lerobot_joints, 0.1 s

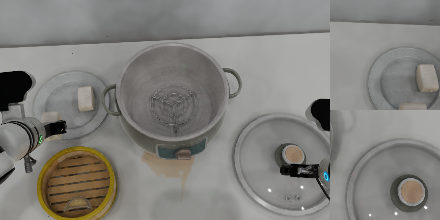R joints 77 63 -21 122 31 -42 -42, 272 -264 112, 27 -6 -96, -22 -98 0, 62. L joints -34 -83 130 97 -31 -63 -59, 434 242 117, 51 -1 -86, -1 -100 1, 33. Camera 112 37 796, 44 -5 -90, -12 -99 0
{"right_j1.pos": 76.7, "right_j2.pos": 62.7, "right_j3.pos": -20.8, "right_j4.pos": 122.5, "right_j5.pos": 31.4, "right_j6.pos": -41.6, "right_j7.pos": -41.9, "right_grip.pos": 99, "left_j1.pos": -33.6, "left_j2.pos": -83.4, "left_j3.pos": 129.9, "left_j4.pos": 96.7, "left_j5.pos": -30.7, "left_j6.pos": -63.1, "left_j7.pos": -59.0, "left_grip.pos": 53}

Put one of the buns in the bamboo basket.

{"right_j1.pos": 76.7, "right_j2.pos": 62.7, "right_j3.pos": -20.8, "right_j4.pos": 122.5, "right_j5.pos": 31.4, "right_j6.pos": -41.6, "right_j7.pos": -41.9, "right_grip.pos": 100, "left_j1.pos": -28.7, "left_j2.pos": -82.8, "left_j3.pos": 131.5, "left_j4.pos": 106.3, "left_j5.pos": -26.3, "left_j6.pos": -67.1, "left_j7.pos": -62.7, "left_grip.pos": 51}
